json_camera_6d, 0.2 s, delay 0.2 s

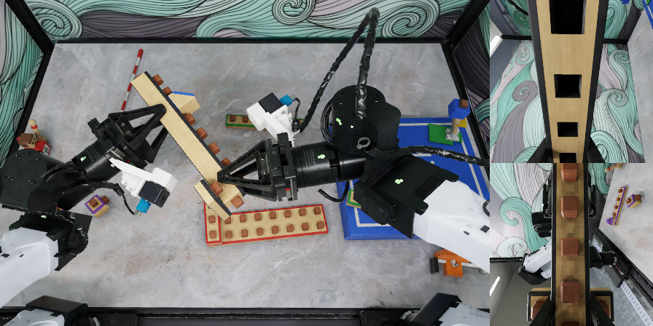R -22 22 470, -98 17 10, 16 35 92, 31. L -127 -69 523, 78 -61 11, 16 36 92, 32. Camera 717, 0 -45 -89
{"right": {"position": [-0.022, 0.022, 0.470], "rotation": [-0.124, -0.919, 0.375, 0.158, 0.354, 0.922], "gripper": 0.031}, "left": {"position": [-0.127, -0.069, 0.523], "rotation": [0.605, 0.700, -0.380, 0.155, 0.364, 0.918], "gripper": 0.032}}

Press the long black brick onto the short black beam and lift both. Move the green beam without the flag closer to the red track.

{"right": {"position": [-0.022, 0.022, 0.470], "rotation": [-0.124, -0.919, 0.374, 0.158, 0.354, 0.922], "gripper": 0.052}, "left": {"position": [-0.127, -0.069, 0.521], "rotation": [0.604, 0.702, -0.377, 0.165, 0.354, 0.921], "gripper": 0.018}}
